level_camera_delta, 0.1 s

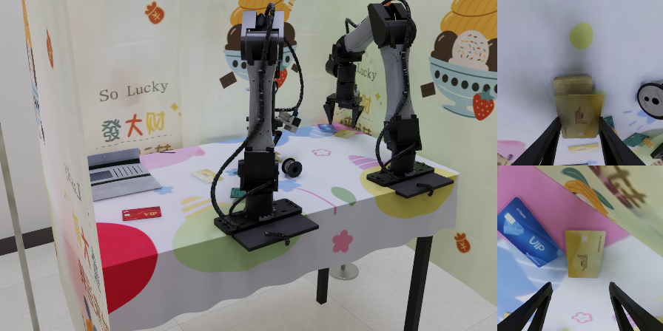R 310 479 1576, -1 100 2, 86 2 -50, 77. L 44 481 1324, -1 100 -5, 46 -4 -88, 52. Camera 523, 0 37 93, 100 0 0

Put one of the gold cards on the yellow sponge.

R503507496496502500499 L502493505504498499495
